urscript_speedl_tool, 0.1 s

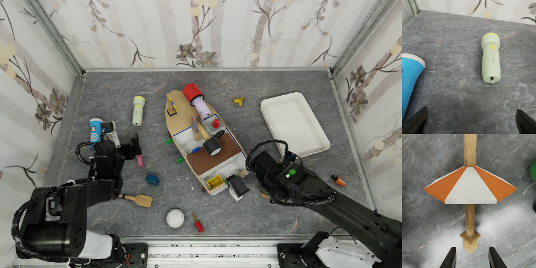R 232 792 200, 14 96 25, 87 0 -49, 35. L -289 796 382, -5 46 89, 99 -6 9, 101. Camera 858, 0 89 45, 100 0 0

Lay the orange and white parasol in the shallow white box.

speedl(in_tool([0.003, 0.001, 0.046, 0.00, 0.00, 0.00]), a=5) # right
rq_move(167) # right
speedl(in_tool([0.000, 0.000, 0.000, 0.00, 0.00, 0.00]), a=5) # left
rq_move(0) # left
